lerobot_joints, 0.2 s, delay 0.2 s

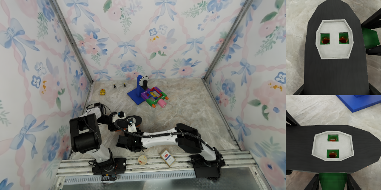R joints 81 131 97 -34 52 62, 207 166 72, 81 11 -58, 14 -99 2, 37. L joints 14 93 47 -49 44 97, 252 247 67, 11 -69 -71, -99 -14 -1, 74. Camera -123 113 859, 62 -3 -78, -5 -100 1
{"right_j1.pos": 81.2, "right_j2.pos": 131.3, "right_j3.pos": 97.3, "right_j4.pos": -34.3, "right_j5.pos": 52.2, "right_j6.pos": 61.6, "right_grip.pos": 40, "left_j1.pos": 14.1, "left_j2.pos": 92.6, "left_j3.pos": 47.1, "left_j4.pos": -49.3, "left_j5.pos": 43.6, "left_j6.pos": 97.2, "left_grip.pos": 79}

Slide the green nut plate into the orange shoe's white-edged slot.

{"right_j1.pos": 81.1, "right_j2.pos": 131.3, "right_j3.pos": 97.3, "right_j4.pos": -34.2, "right_j5.pos": 52.1, "right_j6.pos": 61.2, "right_grip.pos": 38, "left_j1.pos": 14.2, "left_j2.pos": 92.6, "left_j3.pos": 47.1, "left_j4.pos": -49.2, "left_j5.pos": 43.6, "left_j6.pos": 97.0, "left_grip.pos": 42}
